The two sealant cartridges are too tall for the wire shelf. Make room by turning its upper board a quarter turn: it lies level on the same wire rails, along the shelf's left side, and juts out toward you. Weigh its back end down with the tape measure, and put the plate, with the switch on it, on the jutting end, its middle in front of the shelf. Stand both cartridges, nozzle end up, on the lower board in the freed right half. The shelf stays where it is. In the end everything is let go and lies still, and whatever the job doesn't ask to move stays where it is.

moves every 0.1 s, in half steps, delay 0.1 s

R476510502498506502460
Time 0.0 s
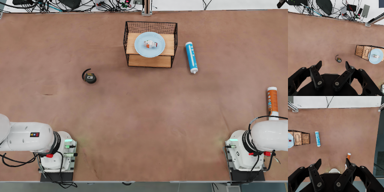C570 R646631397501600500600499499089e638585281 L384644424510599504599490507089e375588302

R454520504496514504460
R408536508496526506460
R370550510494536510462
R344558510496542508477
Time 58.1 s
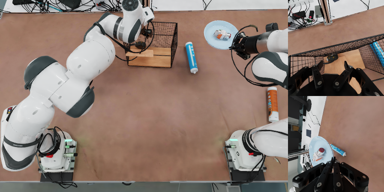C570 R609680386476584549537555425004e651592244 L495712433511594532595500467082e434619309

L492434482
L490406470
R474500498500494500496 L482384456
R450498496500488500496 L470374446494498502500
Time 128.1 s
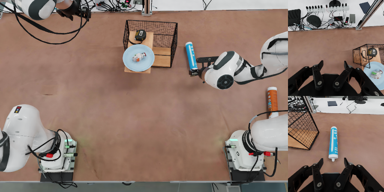C570 R583737388497579562600499507078e629591307 L419669425503594534600500491080e359589298

hold
R498502496
hold
hold
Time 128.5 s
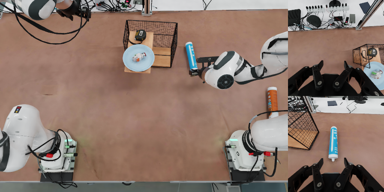C570 R583737387497579561600499507078e629591307 L419669425503594534600500491080e359589298

hold
hold
R498516514
R494532528
R494550544
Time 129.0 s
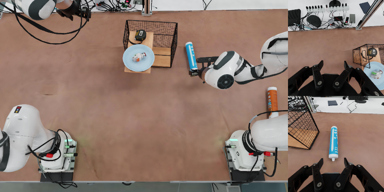C570 R583738388496579561600499508078e629592309 L419669425503594534600500491080e359589298

R496566554
R498570552
R500566546
R500556540
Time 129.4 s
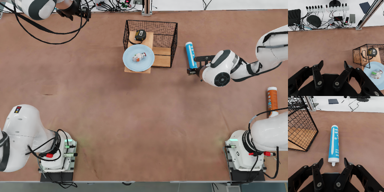C570 R582744393496579561600499508078e630596318 L419669425503594534600500491080e359589298

R502546536
R502528528
R504514518
R506504512
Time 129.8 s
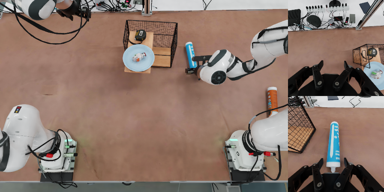C570 R581751397495580559600500508078e631602326 L419669425503594534600500491080e359589298

R508498508504504496500
R508498506504504496500
R508498506504504496500
R508498504504504496460
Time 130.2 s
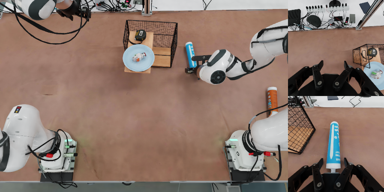C570 R581752398495580560600500508078e632602327 L419669425503594534600500491080e359589298

R504500500502502498460
R502500496500502498460
R500500494500502498460
R500500496500502500460
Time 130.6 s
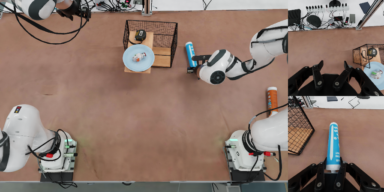C570 R582752399496579561600499507048e631602327 L419669425503594534600500491080e359589298

R502500494500502500460
R502500494500502500460
R502500494
R502500494
R502500494
R502500494
R502500494
R502500494
R502500494
R502500494
R502500494
R502500494
R502500494
R502500494
R502480496490502500490
R502462498480502498490
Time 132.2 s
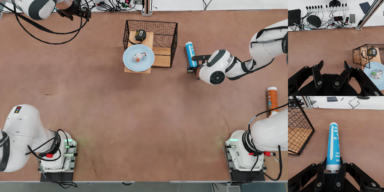C570 R582752399497579561600499506048e631602327 L419669425503594534600500491080e359589298

R500452500478500498490
R498442508480496500490
R498440512484496500490
R498440514486494500490
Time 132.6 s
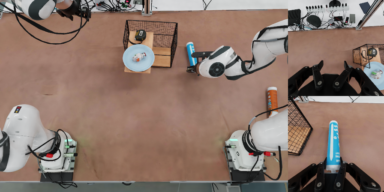C570 R582749398500586551600498504048e631601325 L419669425503594534600500491080e359589298

R496442514488494500490
R496442512490494502490
R498442510490494502490
R500440508490494500490
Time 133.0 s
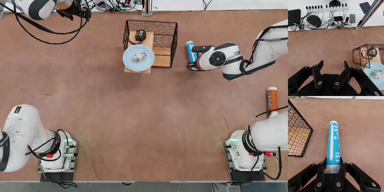C570 R582745400500590544600498504048e631599322 L419669425503594534600500491080e359589298

R502440506490494500490
R502440506490494502490
R504440506490494502490
R508442508490494500490
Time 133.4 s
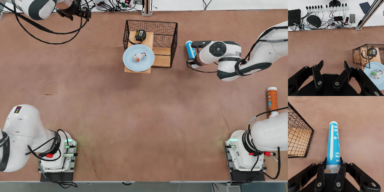C570 R580740401500593536600499504048e631597319 L419669425503594534600500491080e359589298

R510444510492494498490
R510444512492494498490
R510438516488496498490
R510432522486496496490
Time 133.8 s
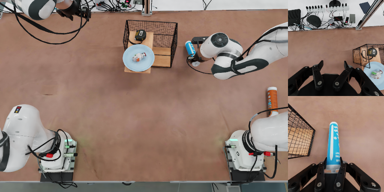C570 R580736401499596528600500504048e633595317 L419669425503594534600500491080e359589298

R508420534480496496490
R506412544476496496490
R502408554474496498490
R500408562472496500490
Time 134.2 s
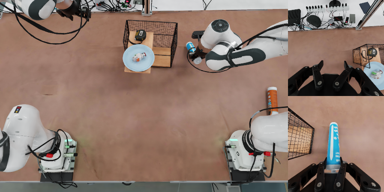C570 R581729402502599515600497504048e634594315 L419669425503594534600500491080e359589298

R494410566470496502490
R490416568468496504490
R484416568466496508490
R480416568466496510490
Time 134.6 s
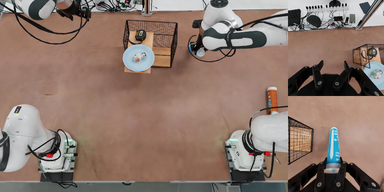C570 R583718406507600498600493505048e634596317 L419669425503594534600500491080e359589298

R478414558472498512490
R478414548478498510490
R482434540488498510490
R488452532494496510490
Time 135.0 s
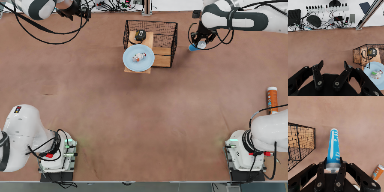C570 R582708410506598483600494505048e636600324 L419669425503594534600500491080e359589298

R492470530500496510490
R496478526500496508490
R498480526500496508490
R498478526502496508490
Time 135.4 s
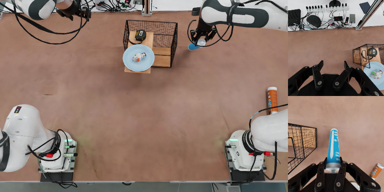C570 R581706411506598481600495505048e635601325 L419669425503594534600500491080e359589298

R498480526502498508490
R500486518e514506508
R502492510
hold
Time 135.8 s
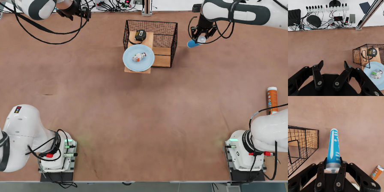C570 R580703414503598482600498507048e636601326 L419669425503594534600500491080e359589298

hold
hold
hold
hold
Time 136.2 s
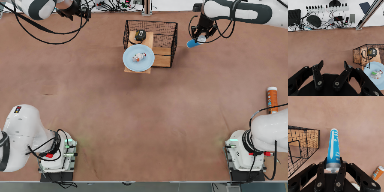C570 R580703414501598481600500506048e637602327 L419669425503594534600500491080e359589298

R504502500
R506502500
R508502500
R508502500
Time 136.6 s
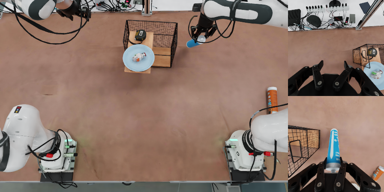C570 R580703414501598482600500507048e637602327 L419669425503594534600500491080e359589298

R506502498
R502502498
R502502496
R500502496
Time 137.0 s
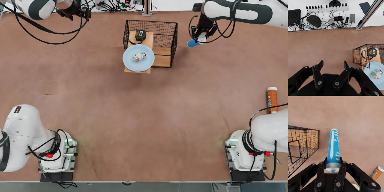C570 R580703414502598482600499507048e637602327 L419669425503594534600500491080e359589298

hold
hold
hold
hold
hold
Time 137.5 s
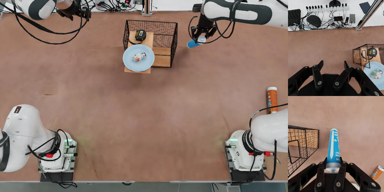C570 R580703414502598482600499507048e637602327 L419669425503594534600500491080e359589298

hold
R508478504502490494490
R514458508502482488490
R520412512502464480490
R524372518500450474490
R516338522500438470490
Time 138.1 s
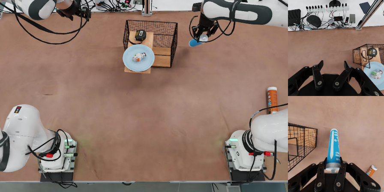C570 R583699414511598483598492516048e636602327 L419669425503594534600500491080e359589298

R506320524498432470490
R486320520494430472490
R472328518492428472490
R454344518490428476490
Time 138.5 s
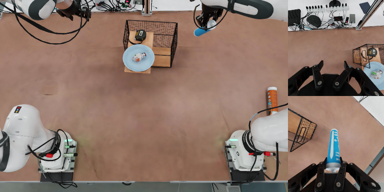C570 R586673416532594491585475546048e630601325 L419669425503594534600500491080e359589298

R440362518488426478490
R424386520486426482490
R414402522484426484490
R404422522484426484490
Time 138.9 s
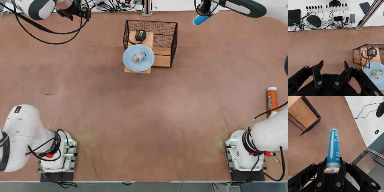C570 R579649417547588505558465573048e620603325 L419669425503594534600500491080e359589298

R400432520482426484490
R396448516482426484490
R394460514482426484490
R396474514482426482490
